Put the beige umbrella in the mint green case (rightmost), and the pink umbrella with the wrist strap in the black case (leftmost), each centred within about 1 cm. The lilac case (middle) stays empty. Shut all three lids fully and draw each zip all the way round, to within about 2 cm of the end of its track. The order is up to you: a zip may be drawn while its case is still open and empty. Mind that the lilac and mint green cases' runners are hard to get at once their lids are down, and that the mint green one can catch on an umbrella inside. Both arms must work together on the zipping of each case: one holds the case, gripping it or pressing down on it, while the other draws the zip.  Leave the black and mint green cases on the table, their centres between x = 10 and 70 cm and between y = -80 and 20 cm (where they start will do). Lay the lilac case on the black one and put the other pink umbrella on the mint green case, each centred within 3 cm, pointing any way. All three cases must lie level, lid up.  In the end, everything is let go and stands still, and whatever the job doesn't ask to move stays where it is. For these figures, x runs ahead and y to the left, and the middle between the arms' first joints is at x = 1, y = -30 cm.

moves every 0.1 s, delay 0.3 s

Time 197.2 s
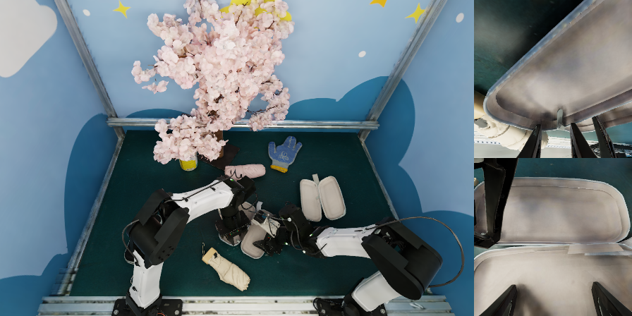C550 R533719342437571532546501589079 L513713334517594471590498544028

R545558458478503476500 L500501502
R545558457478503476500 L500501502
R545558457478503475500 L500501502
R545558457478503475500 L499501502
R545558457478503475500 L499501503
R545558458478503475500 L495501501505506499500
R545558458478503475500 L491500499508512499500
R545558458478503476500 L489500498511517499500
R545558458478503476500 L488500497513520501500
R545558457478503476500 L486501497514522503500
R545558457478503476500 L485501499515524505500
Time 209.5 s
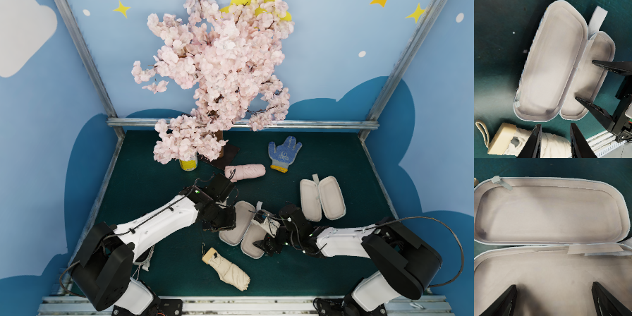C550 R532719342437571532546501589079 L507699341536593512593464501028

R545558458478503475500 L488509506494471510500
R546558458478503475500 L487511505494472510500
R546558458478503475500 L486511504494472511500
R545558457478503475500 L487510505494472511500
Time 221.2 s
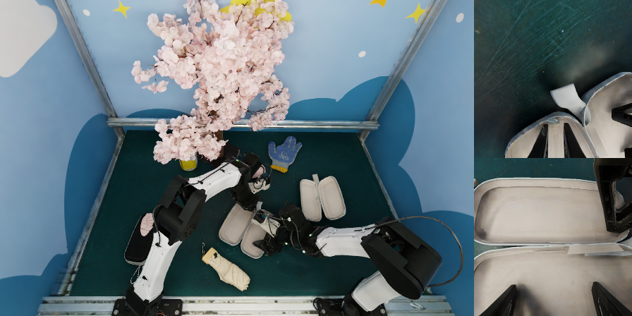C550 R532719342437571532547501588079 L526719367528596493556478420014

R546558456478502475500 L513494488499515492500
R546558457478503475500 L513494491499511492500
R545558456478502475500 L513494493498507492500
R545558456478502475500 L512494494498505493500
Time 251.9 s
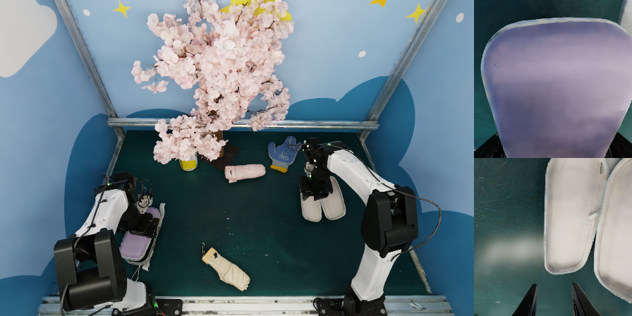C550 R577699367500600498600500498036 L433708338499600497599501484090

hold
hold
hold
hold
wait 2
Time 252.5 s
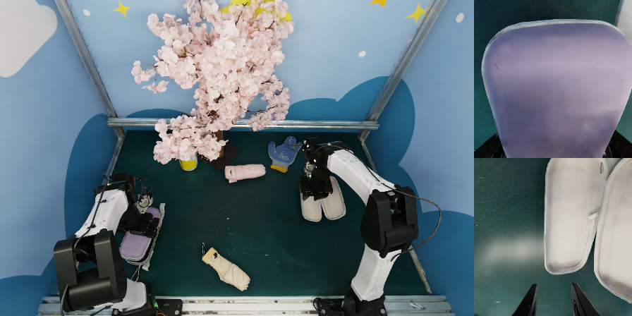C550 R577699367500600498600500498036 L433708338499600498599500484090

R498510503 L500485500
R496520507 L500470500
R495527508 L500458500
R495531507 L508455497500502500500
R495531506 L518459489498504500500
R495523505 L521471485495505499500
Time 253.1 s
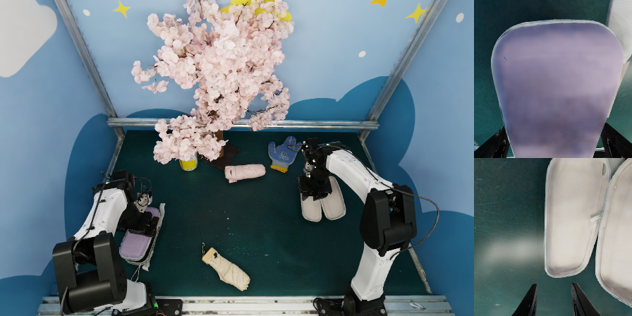C550 R577701368500600497600499498036 L433704339499600499599501484090

R496520503 L529478482495506499495
R497518502 L533483481496506500495
R498517500 L535484482497507500492
R498514499 L526487486498504500492
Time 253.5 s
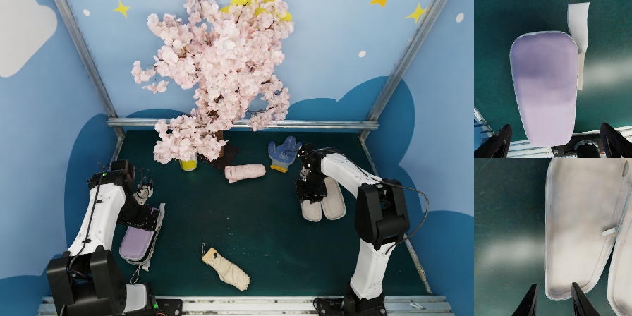C550 R576710370501600496600499497036 L437692338499600501598502479089

R498509499 L519489488498502500492
R498506499 L517490491498501501492
R498505498 L518490493499502501493
R498505497 L516490494500502501500
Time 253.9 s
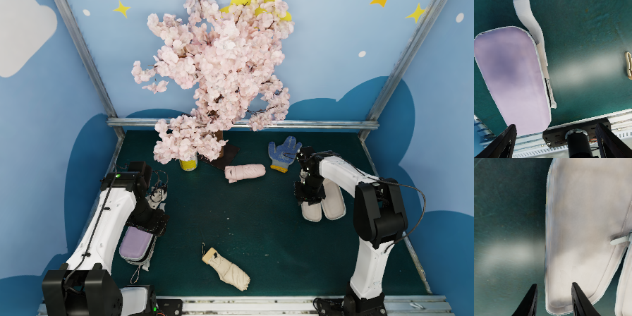C550 R576714370500600497600499497036 L447689333499600499595501470079

R498505497 L512490495
R499504497 L510491496500500501500
R499502498 L509491497
L509492497500500501500
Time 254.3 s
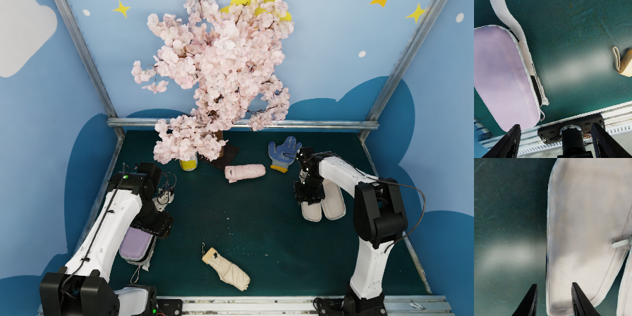C550 R576714371500600498600500497036 L452687331499600498594500466071

L509492497500501501500
L508492498
L505492499
L502493500
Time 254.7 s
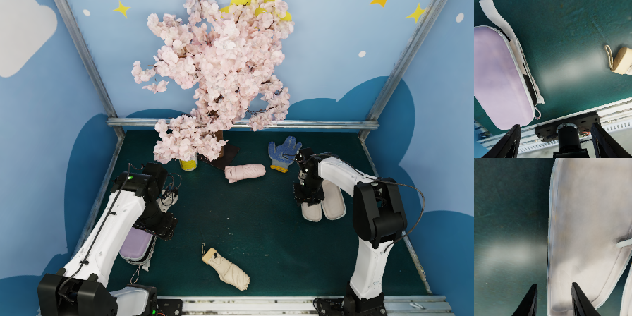C550 R575715370500600497600499497036 L455686329499600498593500464071

L501494500
L501495501
L501495501
L501495501
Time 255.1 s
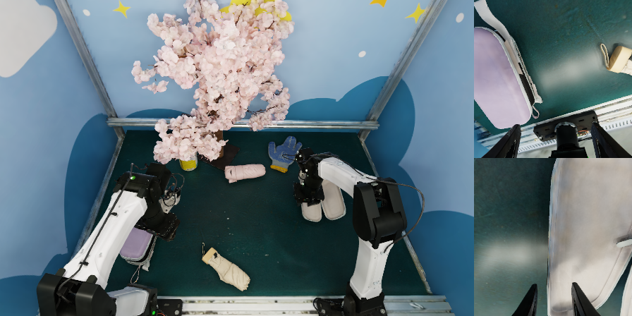C550 R575715370500600497600499497036 L456686329499600498593500463071

L501496501
L500498500
hold
hold
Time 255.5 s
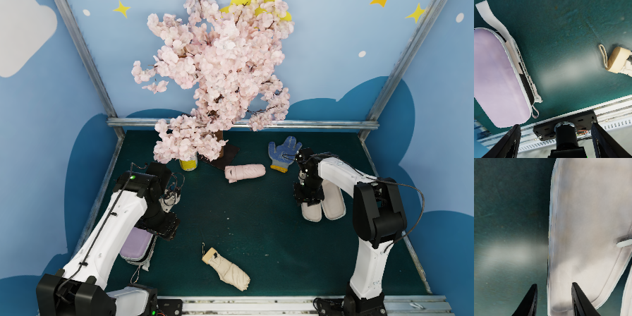C550 R575715370500600497600499497036 L456685329499600498593500464071

hold
hold
R500500500500500500493
R500500500500500500493
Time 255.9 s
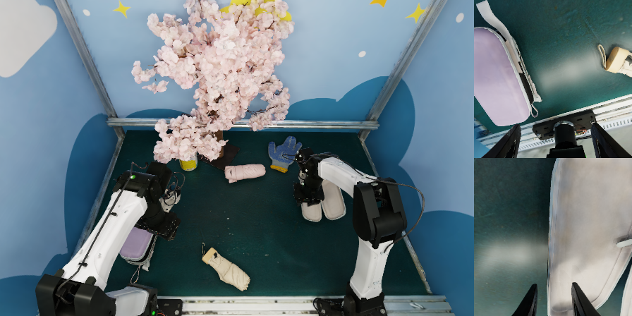C550 R575715370500600497600499497036 L457684329499600498593500464071

R500500500500500500486
R500500500500500500486
R500500500500500500486
R500500500500500500489
R500500500500500500491
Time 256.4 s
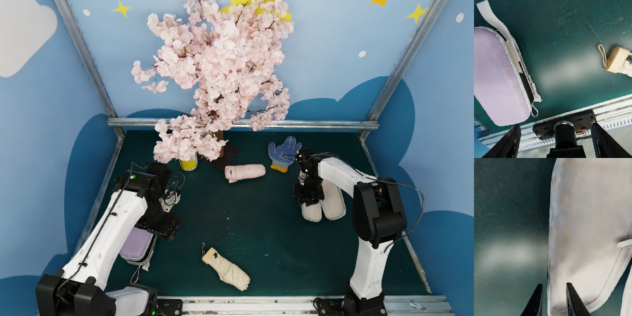C550 R575715370500600497600499497021 L457684329499600498593501464071

R500500500500500500494
hold
hold
hold
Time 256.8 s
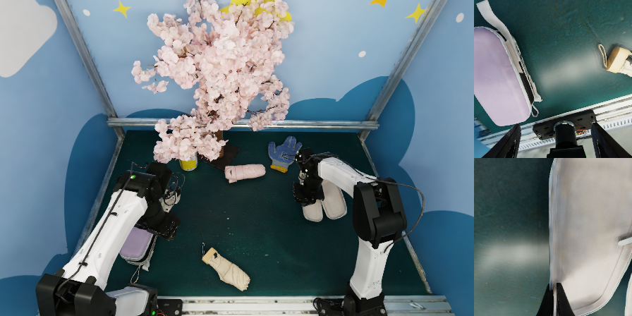C550 R575715370501600497600499497004 L456684329499600498593501464071

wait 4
R487497497500503500497
R473494493500505500497
R461494490500508501497
R452494489500510502497
R458495492500510504497
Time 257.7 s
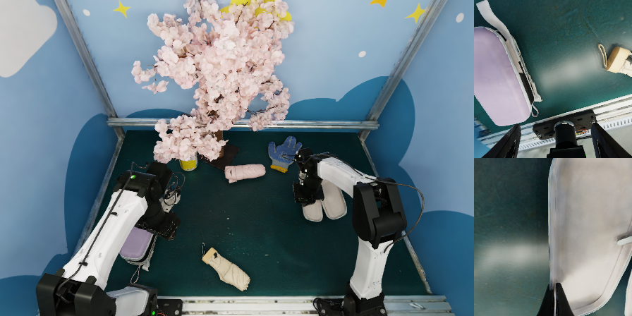C550 R575715370502600497600498497003 L456684329499600498593501464071

R458497493500512504497
R456499493500513504498
R460500494500512503498
R457500493500512504498
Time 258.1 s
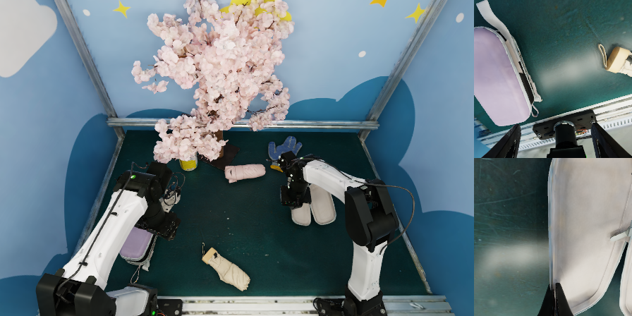C550 R563714366504600498600495492003 L456684329499600498593501464071

R456501493500513504498
R461501495500513503498
R457501494500513503498
R455501493499513503498
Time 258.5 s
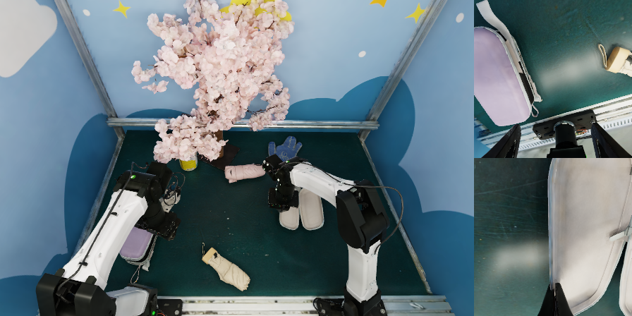C550 R550713362504600498598496483002 L456684329499600498593501464071

R459501494499512503498
R457501492499512503498
R456501491499513503498
R460502492499512503498
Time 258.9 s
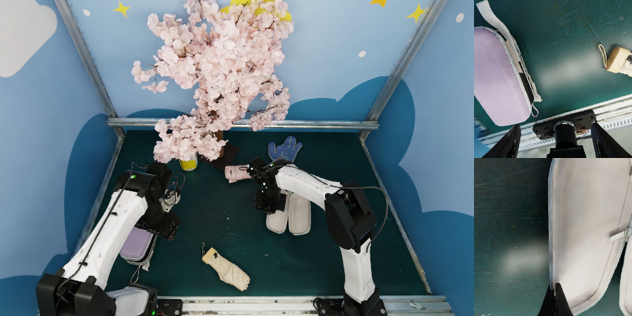C550 R540713360504600498597495476002 L456684329499600498593501464071

R458502490499512503498
R457502489499513502498
R460503491499512502498
R462503491499511502498
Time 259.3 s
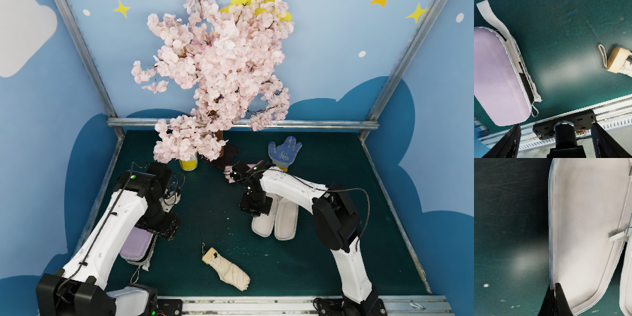C550 R528713357503600498595496468002 L456684329499600498593501464071

R467503492499511502498
R470504493499510502498
R473504493499509502498
R478504494499507501498
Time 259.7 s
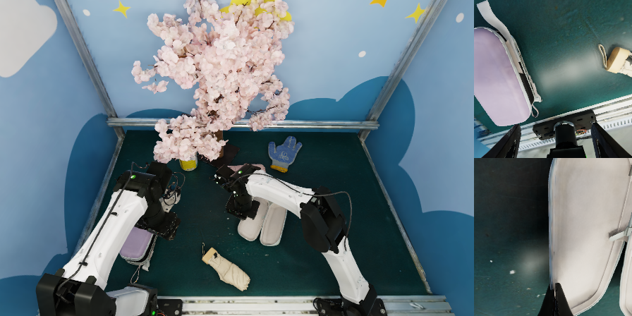C550 R516713354503600498592497460002 L456684329499600498593501464071

R481505496499506501498
R484506496499505501498
R485507496499505501498
R484508497499504501498
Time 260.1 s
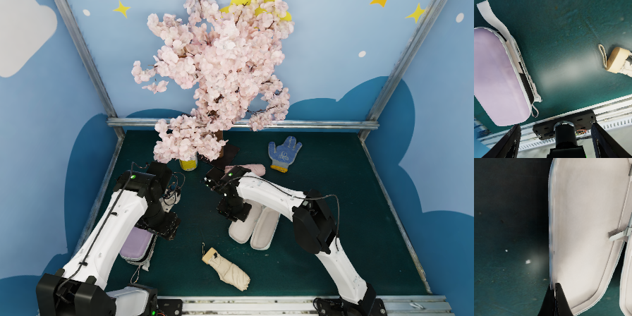C550 R510713353502600498589497455002 L456684329499600498593501464071

R484509497499504501498
R483509496499504502498
R485509497500503502498
R486509498500503502498
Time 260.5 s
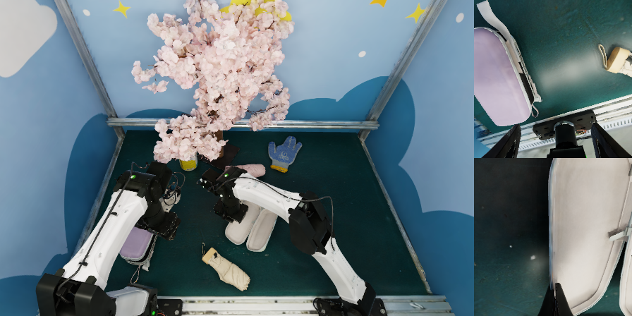C550 R507713352503600498588496452002 L456684329499600498593501464071

R488509498
R489509499
R489509499
R489509500
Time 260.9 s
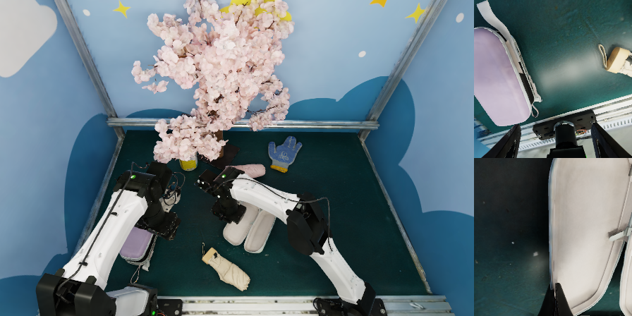C550 R506713351503600498587496450002 L456684329499600498593501464071

R490509500
R490509500
R490509500
R490509500500500502534
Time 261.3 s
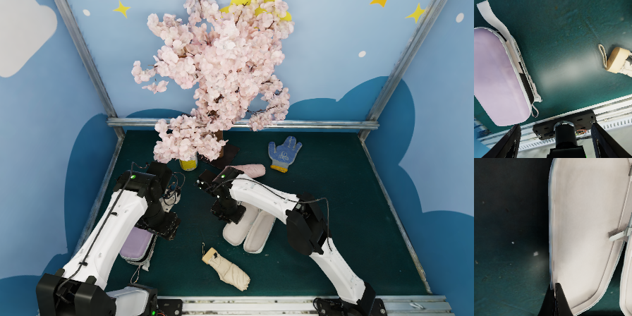C550 R506713351503600498586496450002 L456684329499600498593501464071

R490509500500500502534
R492507499500500502524
R499498501
R502492503
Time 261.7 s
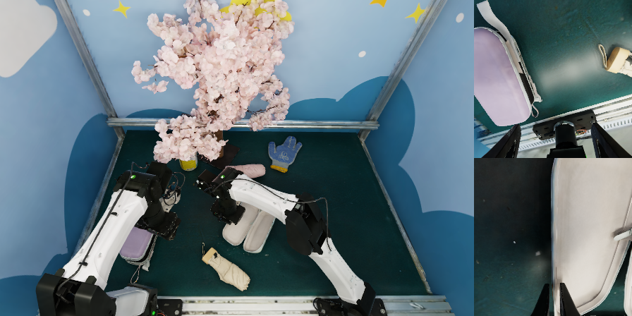C550 R504715351502600498586497449023 L456684329499600498593501464071

R504492503
R504492502
R504493501
R503493500
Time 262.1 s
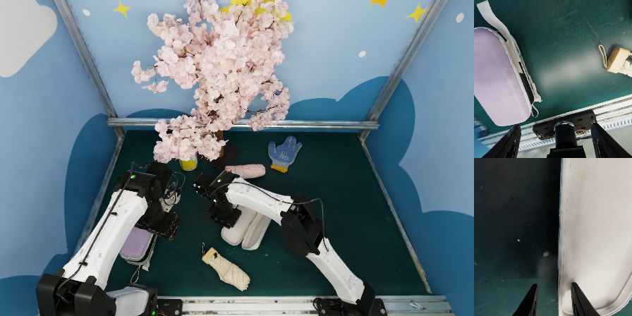C550 R502718351500600497586498450035 L456684329499600498593501464071

R503493500
R503493500
R502494500
R502497500
hold
R502502500
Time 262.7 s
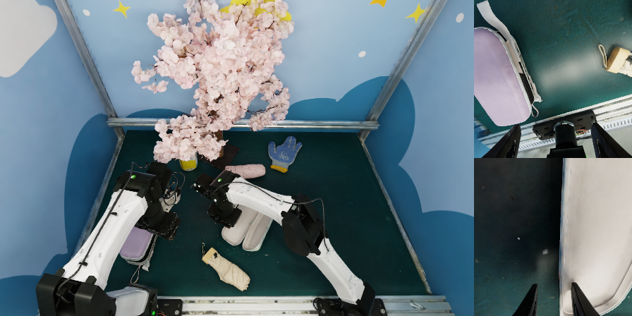C550 R502716350500600498586499450035 L456684329499600498593501464071

R501502501
R501502501
R501502501
R500502501
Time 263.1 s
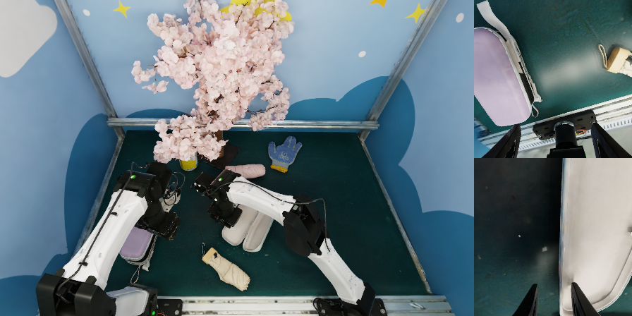C550 R502715350500600498586499450035 L456684329499600498593501464071

R500501501
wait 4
R502486499
R505472497
R506460496
R513453492500495501500
R520451487500490501500
R521460486500489500500
R527470483499485499500
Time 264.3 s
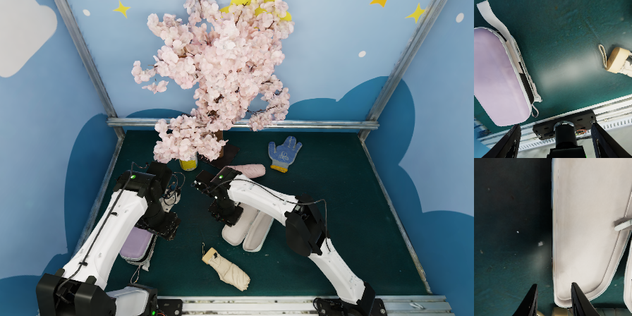C550 R503710350501600497586498450035 L456684329499600498593501464071

R531480480499481499500
R529487482498482498500
R527483484500480501500
R526480485501477503500
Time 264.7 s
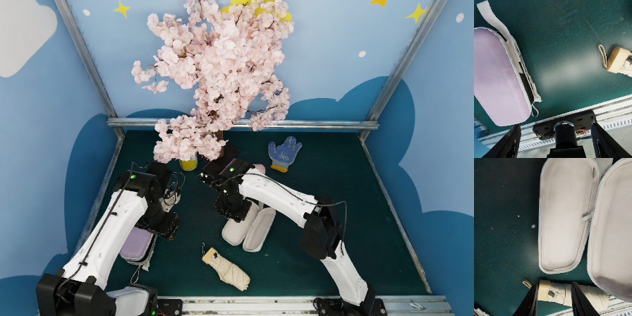C550 R510697346500600498591499459035 L456684329499600498593501464071

R522486486500481502500
R519487489501479502500
R517490490501476502500
R522495488505474503505
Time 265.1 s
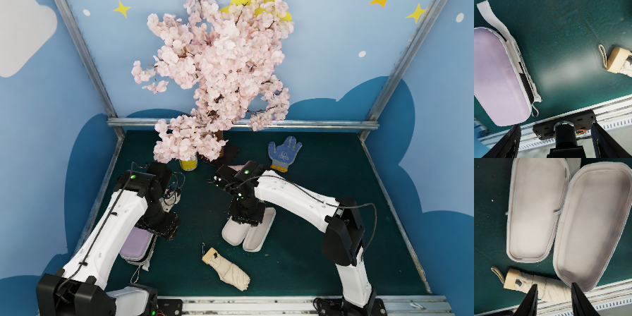C550 R521692339502600497597497477035 L456684329499600498593501464071

R522494489510475506505
R521495491514475509508
R517496495517476511506
R513501498517476512508
